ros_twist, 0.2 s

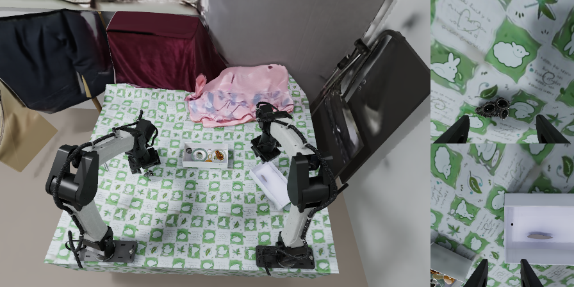R 346 -238 92, 1 1 -100, -82 -58 -2, 33. L 314 215 33, 5 -4 -100, 41 -91 6, 67. Camera -148 -49 932, 55 0 -83, 3 -100 3

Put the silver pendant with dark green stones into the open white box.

right_twist: {linear: {x: 0.000, y: 0.004, z: 0.006}, angular: {x: 0.02, y: -0.02, z: 0.01}}
right_gripper: {position: 0.033}
left_twist: {linear: {x: -0.016, y: 0.008, z: -0.022}, angular: {x: 0.02, y: 0.06, z: 0.01}}
left_gripper: {position: 0.067}
